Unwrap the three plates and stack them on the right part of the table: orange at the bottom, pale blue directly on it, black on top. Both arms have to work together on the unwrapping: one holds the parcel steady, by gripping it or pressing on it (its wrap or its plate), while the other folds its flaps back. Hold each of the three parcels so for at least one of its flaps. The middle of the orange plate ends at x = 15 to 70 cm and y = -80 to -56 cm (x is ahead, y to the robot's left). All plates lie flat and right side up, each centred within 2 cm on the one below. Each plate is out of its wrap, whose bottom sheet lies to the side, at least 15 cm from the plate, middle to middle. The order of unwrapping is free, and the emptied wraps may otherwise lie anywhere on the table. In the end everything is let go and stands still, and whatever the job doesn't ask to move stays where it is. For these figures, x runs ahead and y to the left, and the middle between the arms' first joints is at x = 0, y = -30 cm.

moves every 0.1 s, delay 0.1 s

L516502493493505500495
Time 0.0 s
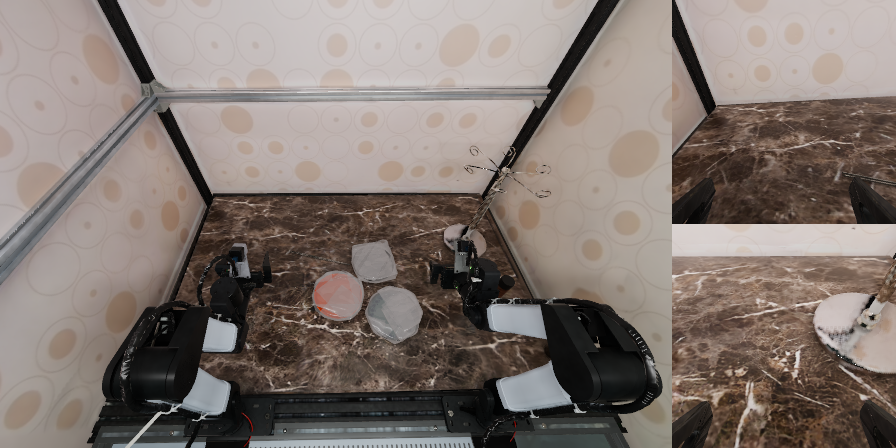C550 R591684362497549587600500503099 L441666360496510599600507503099

L533505485487510499495
L558507474477518500487
L572517466468523501490
L578530461459524505485
L578539457454524509490
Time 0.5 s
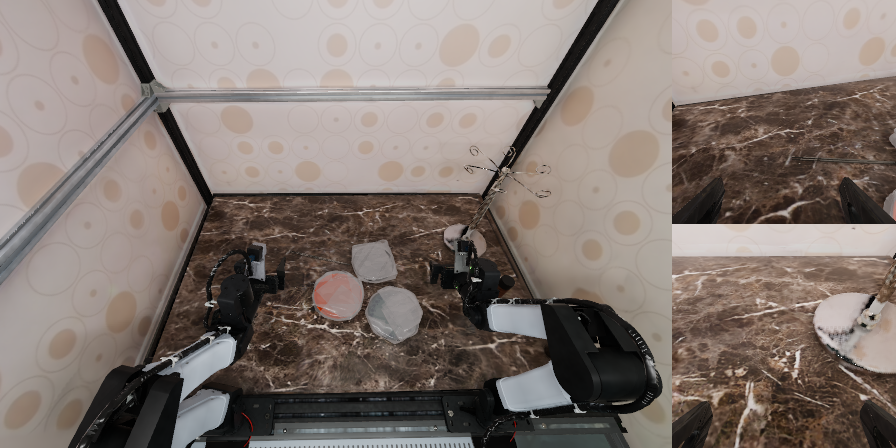C550 R591684362497549587600500503099 L465661352521526594597506477081

L575544452452523514485
L570543449453522518490
L556536454460517518489
L543530460467514518494
L518522472479506513500
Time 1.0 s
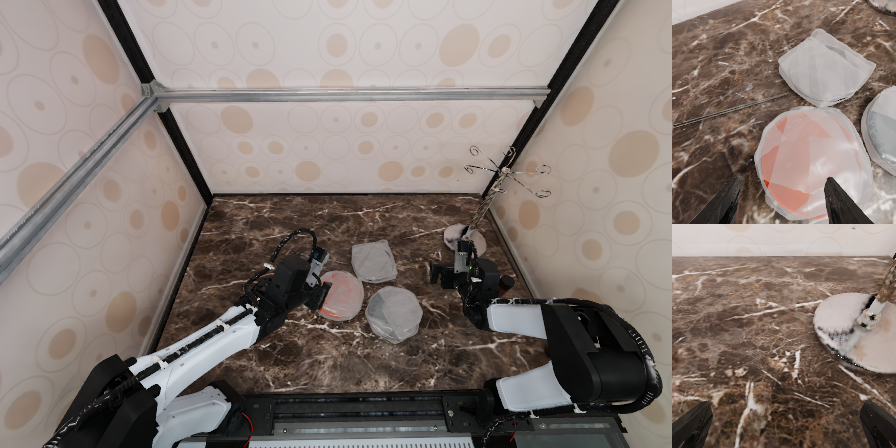C550 R591684362497549587600500503099 L498671337540571558582501443061

L503513484487502508500
L494507492493499504500
L496502497497498502500
L499498501
L500496502
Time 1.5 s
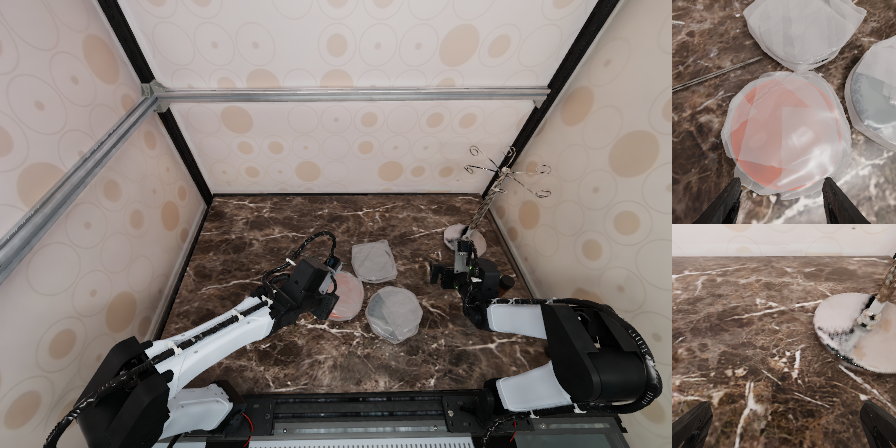C550 R591684362497549587600500503099 L498675332536579549580501441061

L501496503
L501497503
L500499502
hold
hold
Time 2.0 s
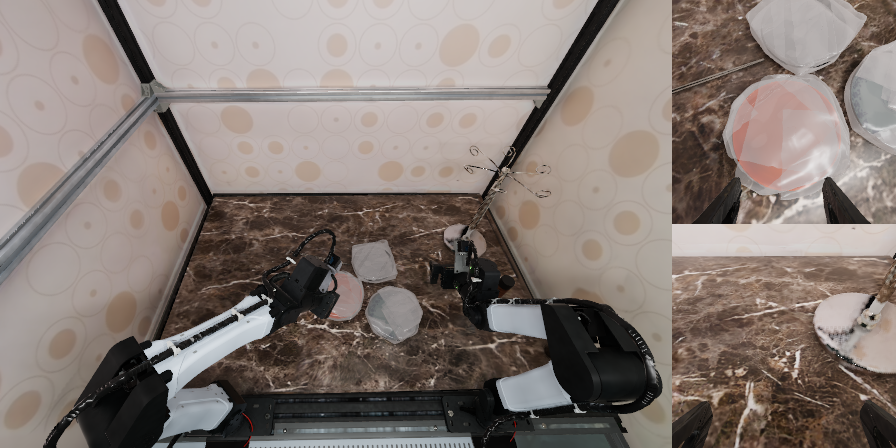C550 R591684362497549587600500503099 L498674332536579550581500442061

hold
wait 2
R490496494499491493492 L509508508
R481492488497483487492 L517517517
R466484478497469477481 L524526525
R455478471497459470486 L527527529
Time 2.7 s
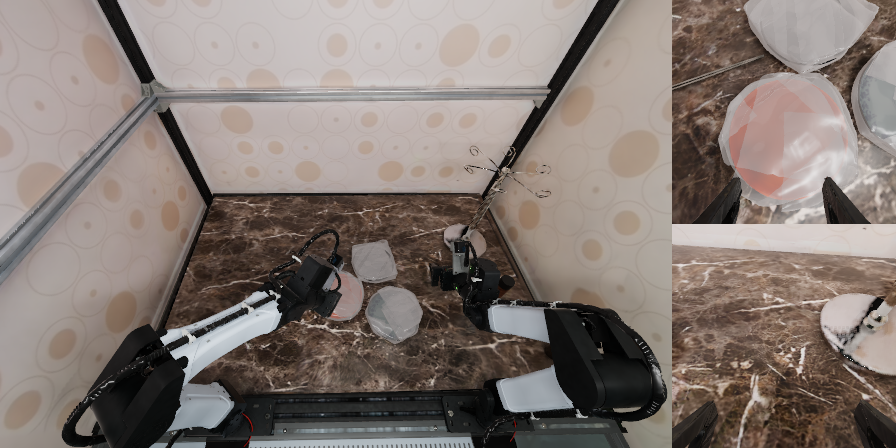C550 R587682360491551586598491515084 L501681336532582547581501442061

R448479466497452464478 L522522524504500496500
R446482464497448461485 L516518517505501495500
R447484462499446460479 L511516510505501495500
R448486460501445460486 L507520505504501496500
R450487458504444461479 L502520500
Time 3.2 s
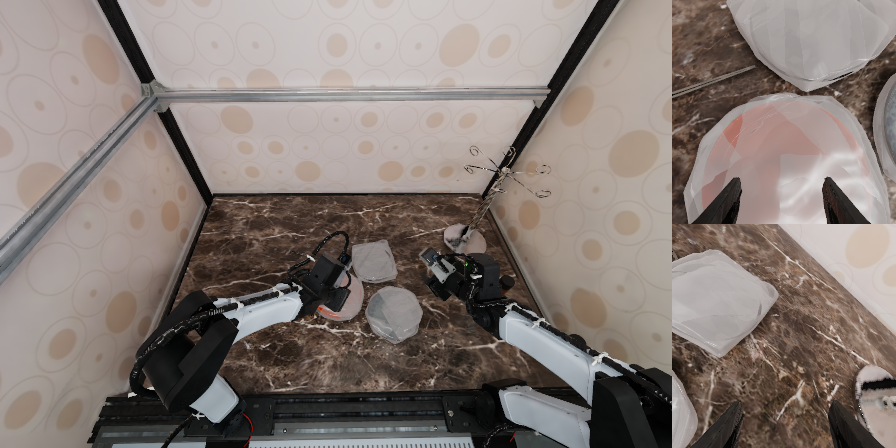C550 R568671348465559573558452566050 L507689343535579550582501442061

R451486457506443463485 L499516497
R453484458509442465479 L497513494
R453482458511442466486 L495516491497501502500
R455481458513442469481 L494516490496501503500
R456483459513442470487 L494515491496501503500
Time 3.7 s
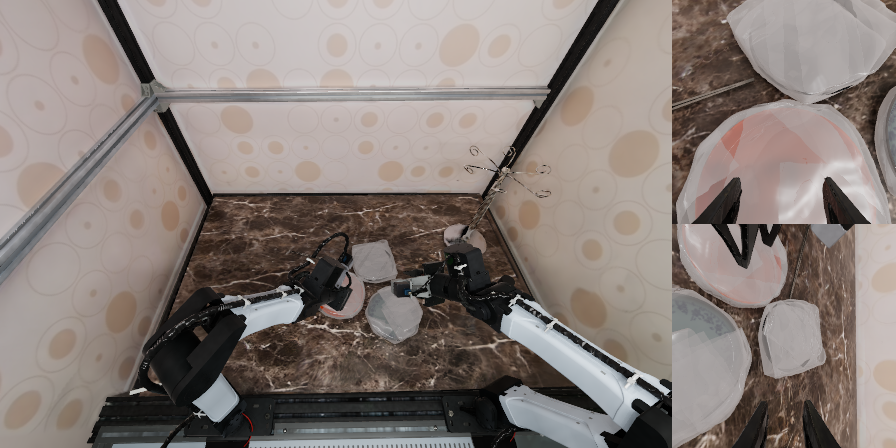C550 R547662335448569550479433571016 L508690344537576553582500442061

R465489464511450474485 L484514483496501503500
R472493468510456478492 L475513475496501503500
R487498477506471486500 L465512467495500504500
R496501485502483492500 L459511463494500505500
R501502491500492496500 L456511463494500505500
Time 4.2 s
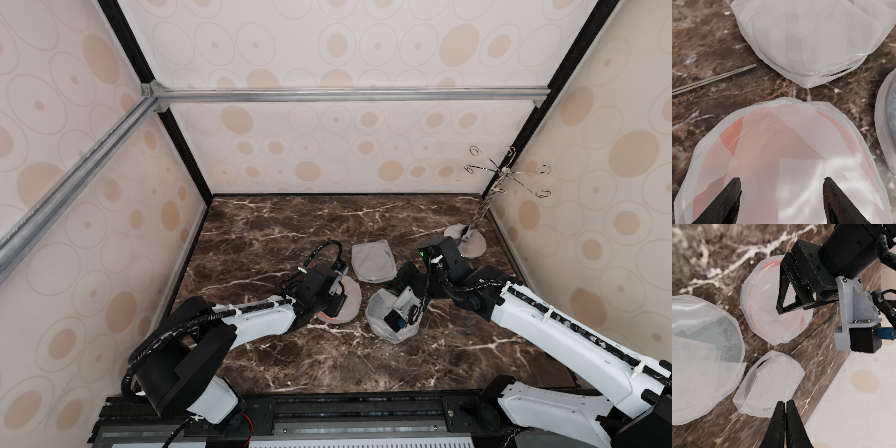C550 R537658327445576533435436541000 L502690338539574555582501442061

R500500493499495498500 L456512462493501505500
R500498495499497499500 L456512461493501505500
R499498495 L457512461493501505500
R499497497 L459513461493501505500
R498497498 L461513462493502505500
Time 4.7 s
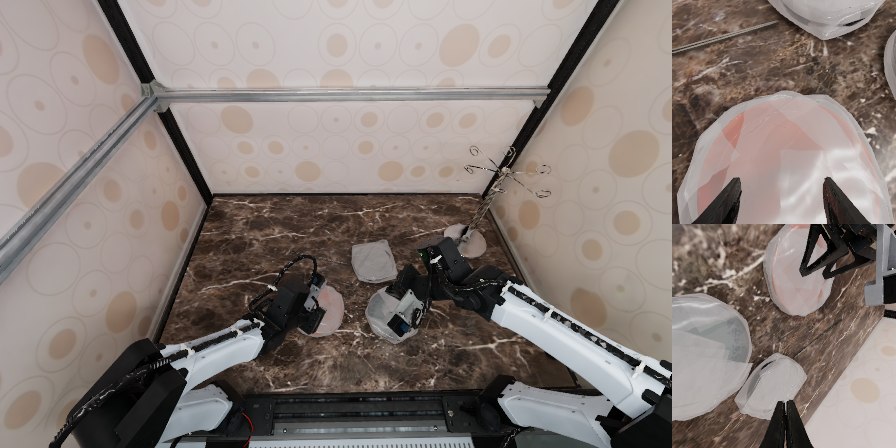C550 R537658326445578531432437539000 L487690328538574556582501443061

R499498499 L472514471493502505500
L482514478492502505500
L490513484492502505500
L492511486493502504500
L494503489493501504500
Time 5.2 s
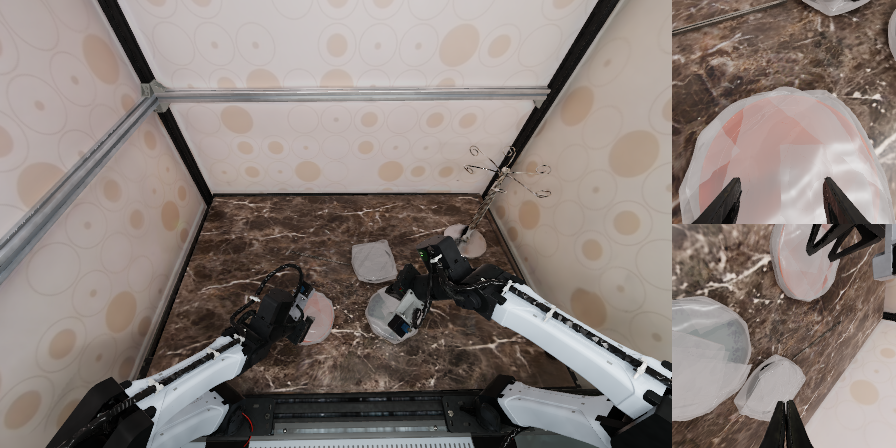C550 R537658325445578530432437538000 L482690324538574556582501442061

L495494491493501504500
L495475491493500503500
L495459491494500502500
L487453490490491486500
L481451491487481471500
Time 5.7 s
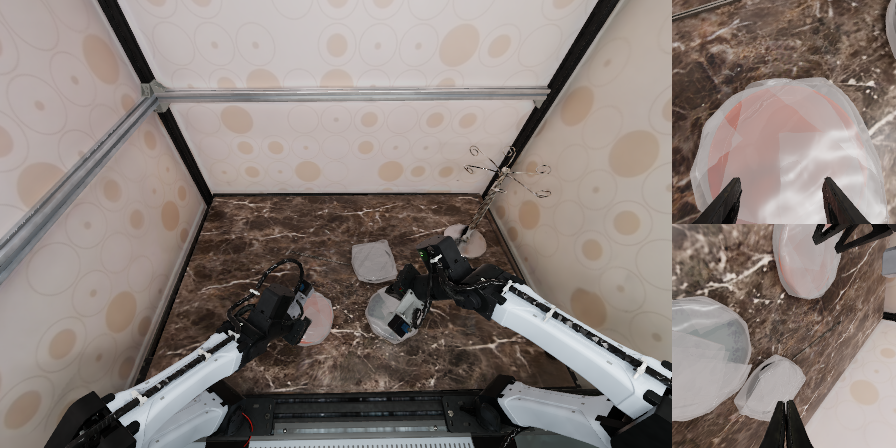C550 R537658325445578530432437538000 L479684320535580548582498443061

L476458489478473458509
L480462485472472450509
L486462484466475447516
L490459484464478446512
L498459486468485454522
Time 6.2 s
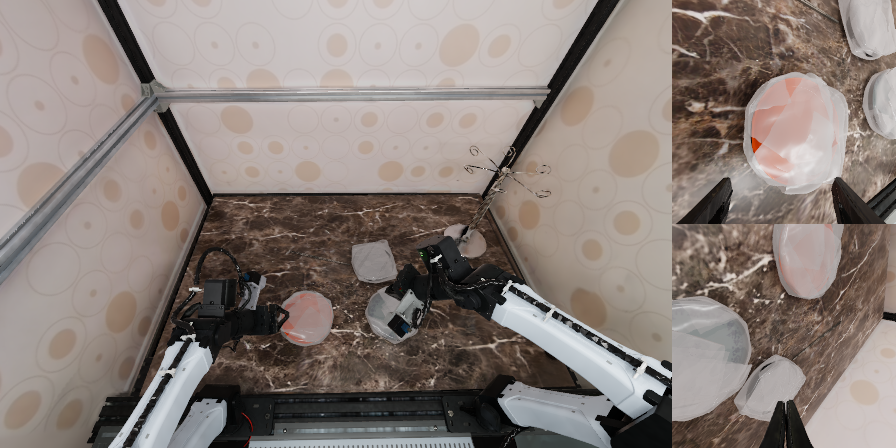C550 R537658325445578530432437538000 L463676316554574539581442499080

L502462487473489461516
L508468490486497475508
L509471496498500485500
L507476501505502492500
L504479505507501496500
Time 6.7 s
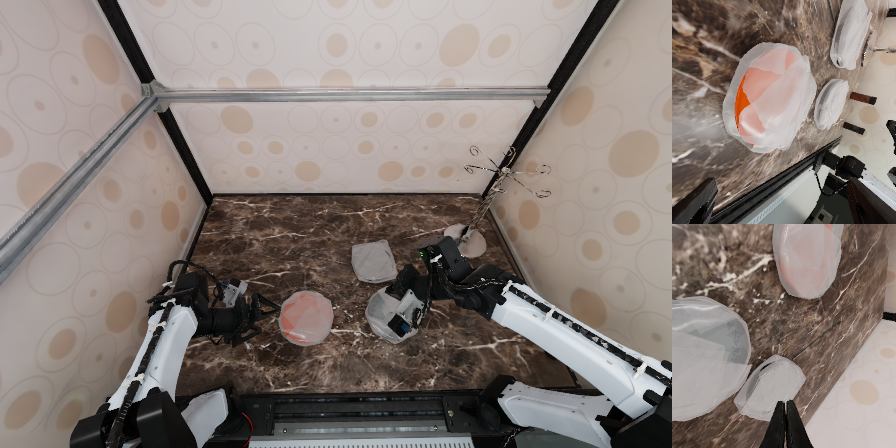C550 R537658325445578530432437538000 L463672311572564525559424527095

L502481508508501497500
L501482509508500498500
L500485508508500499500
L500490505505500500500
L500496503
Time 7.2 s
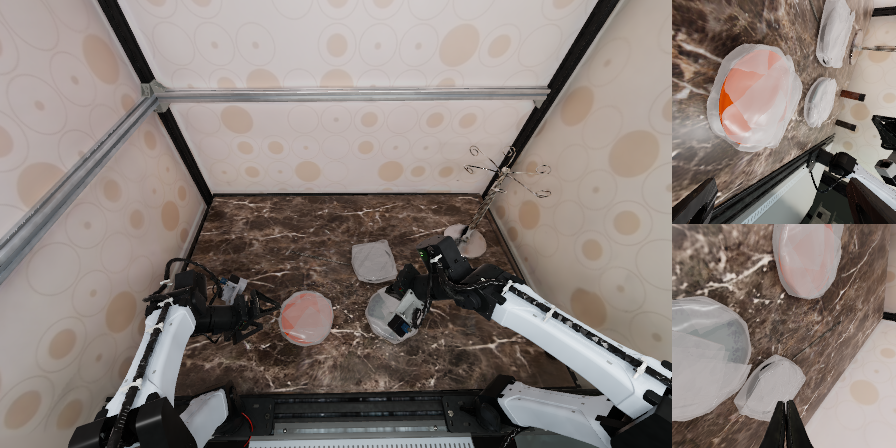C550 R537658325445578530432437538000 L464667313574561529557421523095

hold
hold
hold
L508512504500498500500
L516523509500496500500
L516533509500496500500
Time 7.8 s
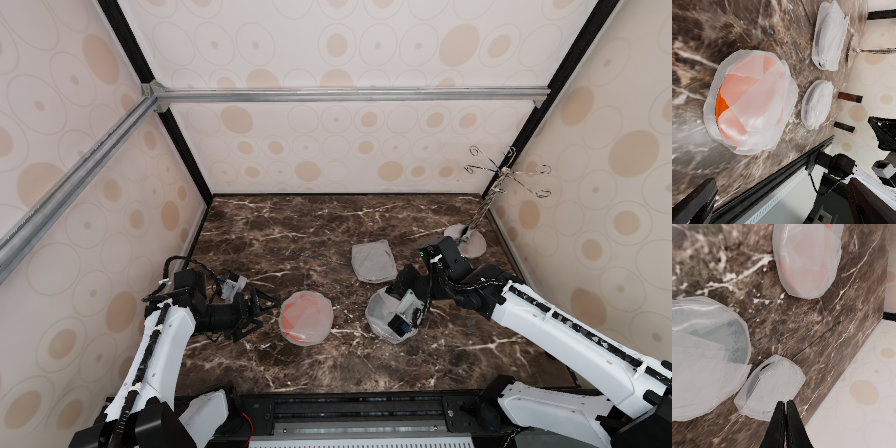C550 R537658325445578530432437538000 L466669314574561529556420522095

L509536510499494500500
L500535513501494502500
L497536511501495502500
L496526509502497503500
L496517507502498503500
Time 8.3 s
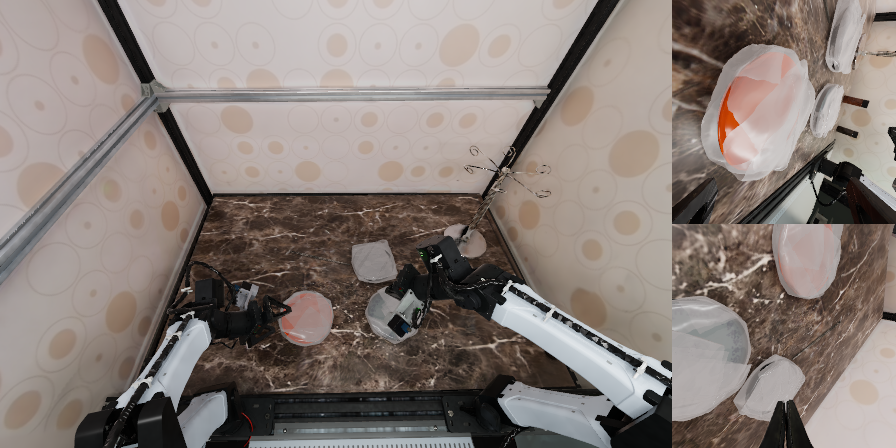C550 R537658325445578530432437538000 L469681315575559530553420526095

L496509506502498504500
L497508503501499503500
L502509503499499503500
L508509504499499503500
L513508506499499503500
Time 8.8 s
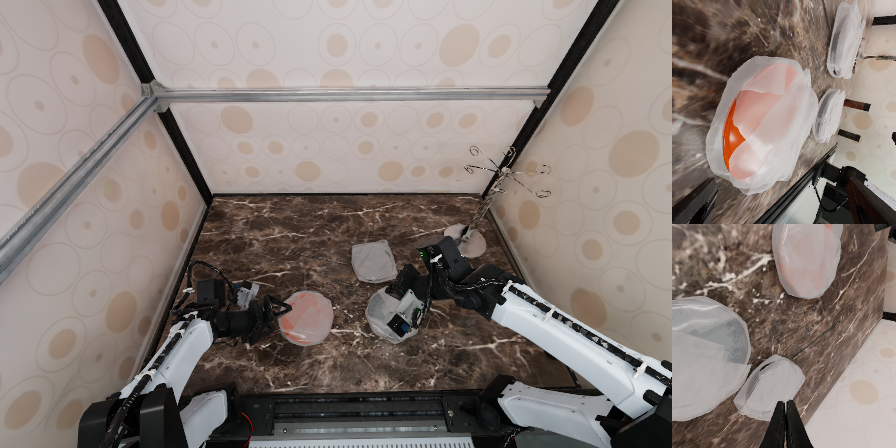C550 R537658325445578530432437538000 L470681317574559531555419523095

L513507508499497502500
L512502511499496502500
L511498512500496502500
L510488510500496502500
L509478509501496502500
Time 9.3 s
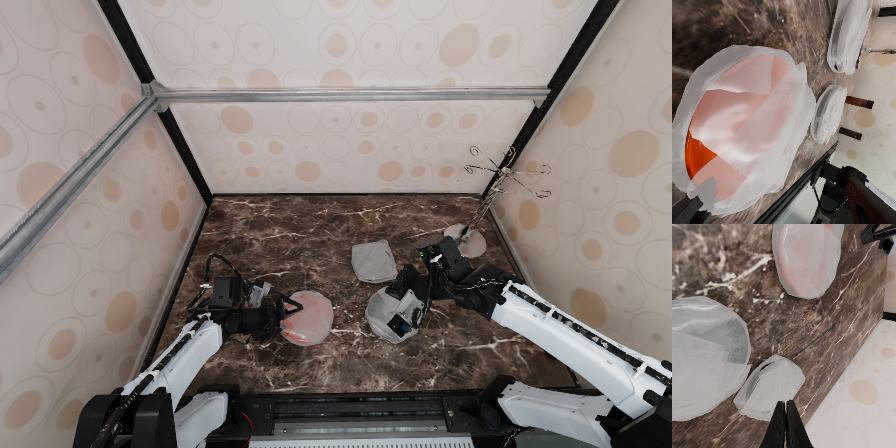C550 R537658325445578530432437538000 L477681317575560528555420525095

L513466508502496502500
L517460506502496502500
L527460501500496502500
L534461498498495502500
L543470499497494502500
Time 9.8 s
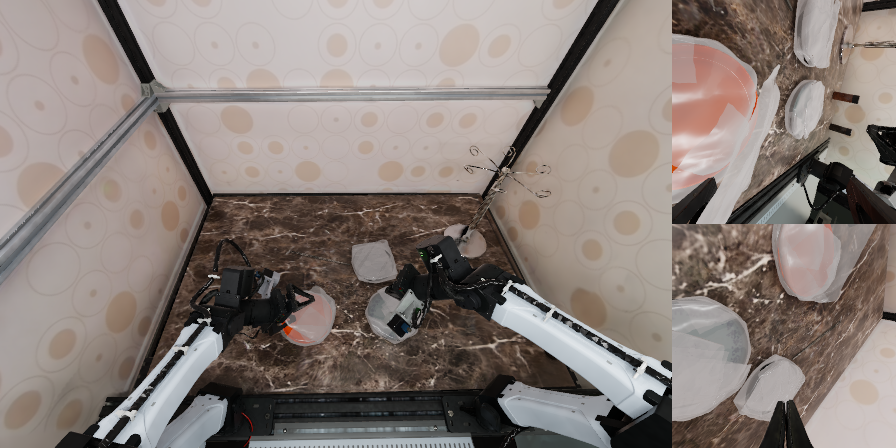C550 R537658325445578530432437538000 L488666317576559528556419519095

L548477503497491502500
L551491507498489502500
L553499513500488501500
L553508516503487500500
L553512518505488498500
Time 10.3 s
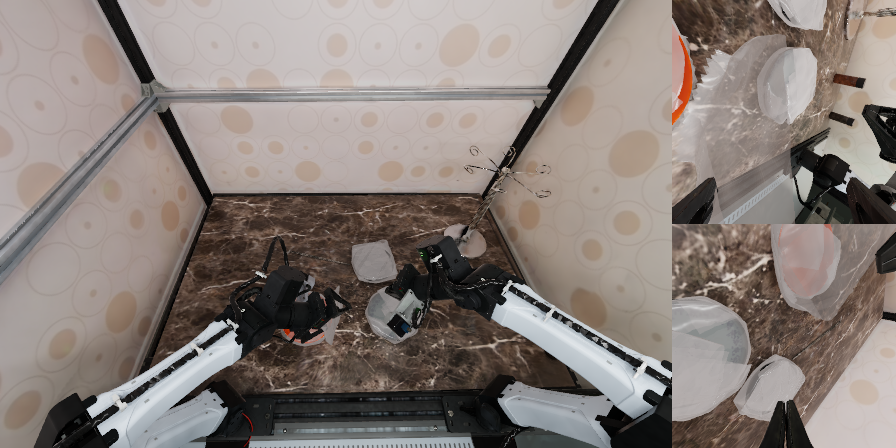C550 R537658325445578530432437538000 L510666310573565521561425524095

L548515517507488496500
L543518516508489495500
L533519515508490495500
L525521513506491495500
L514511514506492495500
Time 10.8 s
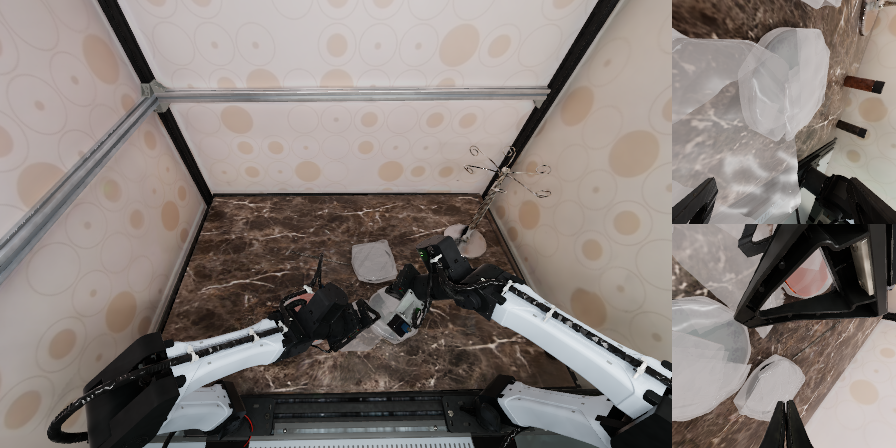C550 R537658325445578530432437538000 L526678310571566524561425525095

L508501513506493495500
L496482514506496496500
L485472514505499497500
L458474517504520498500
L434478522504540498500
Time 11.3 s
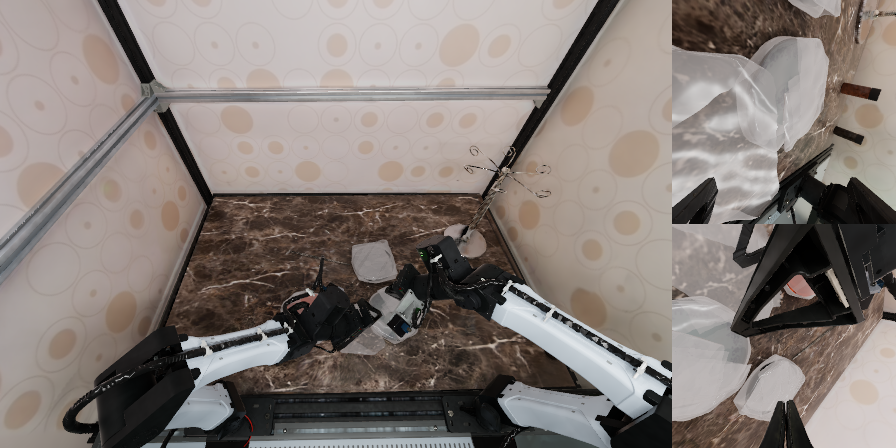C550 R537658325445578530432437538000 L522675314573563526558422524095

R486509501500497501500 L419490520503559499500
R472518502501494502500 L419498502501574498500
R449533503502490504500 L430503484498577497500
R434543503503487506500 L425501484496574495500
R426549505503486507500 L434495486496560493500
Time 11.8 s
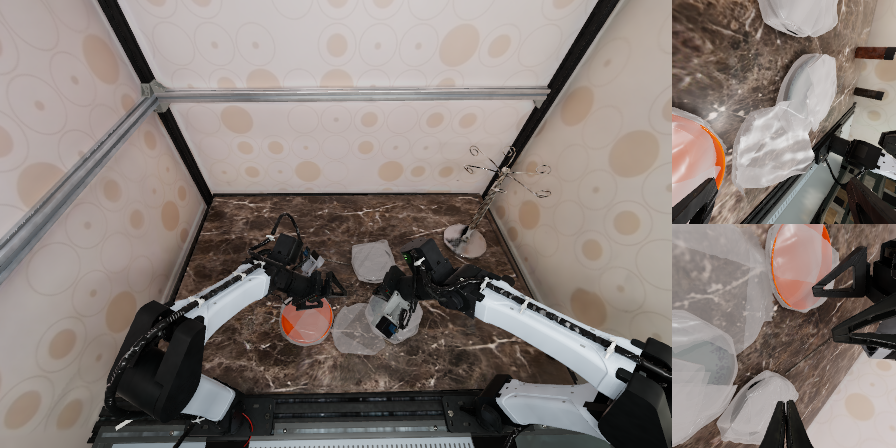C550 R524667326441577525430436532000 L500674327573568491567426491095

R423546507504486510500 L446490484496547491500
R432533508505487511500 L462488479495536490500
R439519508505489512500 L477487473494525491500
R458499508506492511500 L491488472494516493500
R474490506505495509500 L498490478495510496500
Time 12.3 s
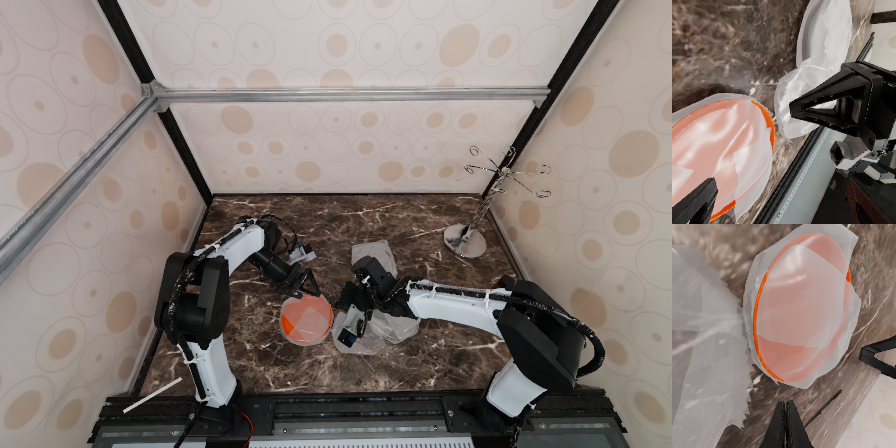C550 R501686328435574516429433521000 L486674327569564465556423469095

R488490501503497506500 L500494487496505497500
R493494499502497504500 L501496491496503498500
R496497497501497502500 L501497492495502499500
R497498496500497502500 L501498494496501499500
R498500496 L501499496497500500500
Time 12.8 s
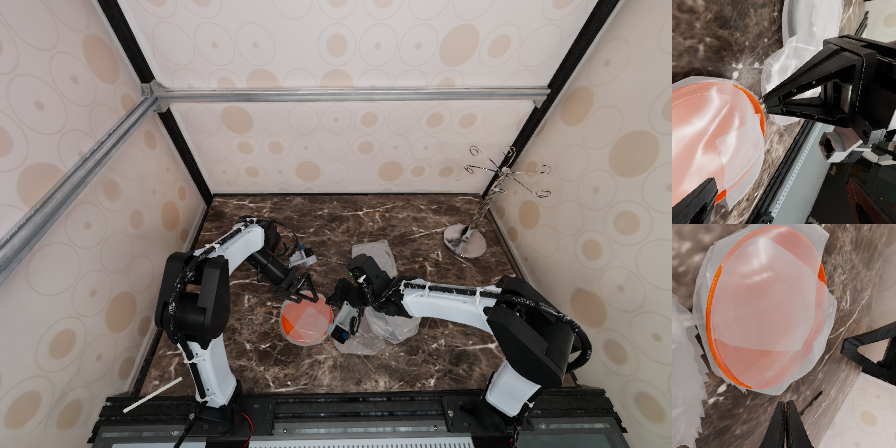C550 R498683329431570517432429518000 L486672324568561461552421468095

R498500497 L501500498
R500501498
R500502498
R501502499
R501502499
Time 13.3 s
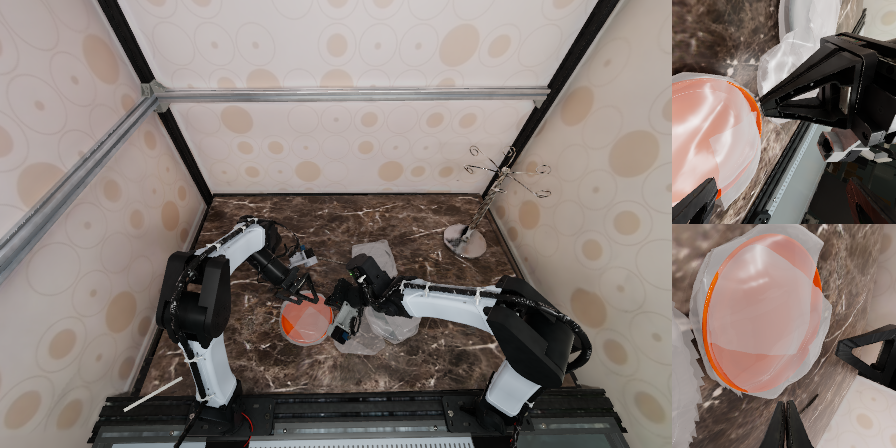C550 R498683328430569516433428517000 L486672324569561460552421468095

R501502499
R501502499
R501502499
R501502500
R501502500
R501512498 L500508498
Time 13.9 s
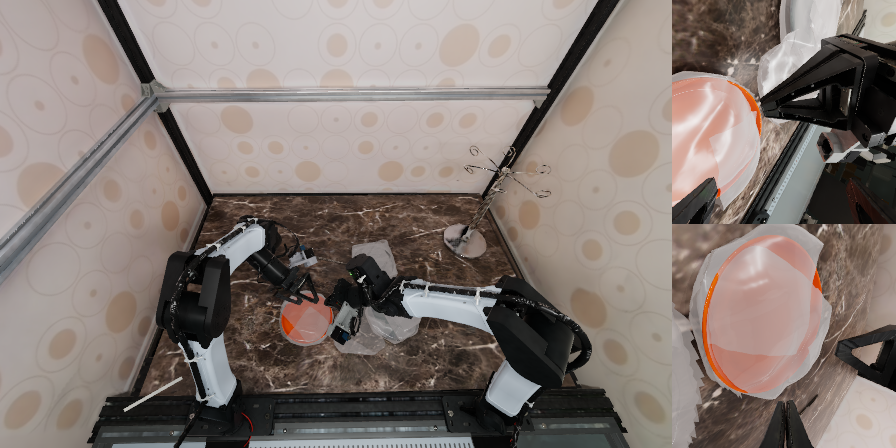C550 R498683328430569516433428517000 L486672324569561460552421469096

R501522496 L499515496
R501531496 L499522496
R501534498 L500526499
R501526501 L500527502
R503520502 L500527503
